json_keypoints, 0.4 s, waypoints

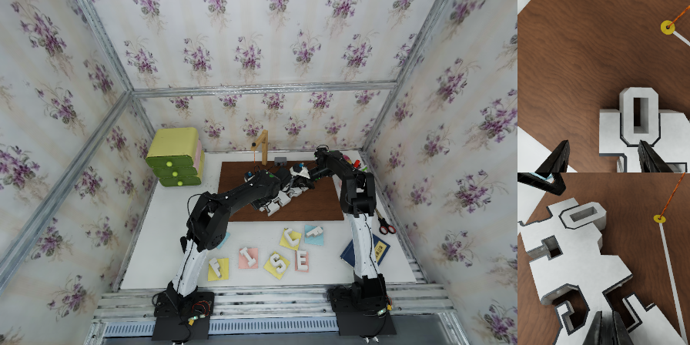R 473 -128 54, -6 82 -57, 100 8 1, 8. L 380 42 83, 41 26 -87, 59 -80 4, 61. Camera -124 35 866, 64 0 -77, -2 -100 -2
{"right": {"points": [480.5, -226.1, 122.1, 459.3, -128.9, 53.6, 486.7, -126.6, 53.9]}, "left": {"points": [331.1, 10.8, 188.3, 404.5, 9.4, 85.1, 356.4, 74.7, 81.8]}}

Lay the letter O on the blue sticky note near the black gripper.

{"right": {"points": [479.7, -224.8, 118.9, 457.3, -129.0, 48.8, 484.9, -126.5, 48.8]}, "left": {"points": [358.5, 1.2, 183.5, 435.3, 5.1, 82.6, 387.1, 71.7, 82.0]}}
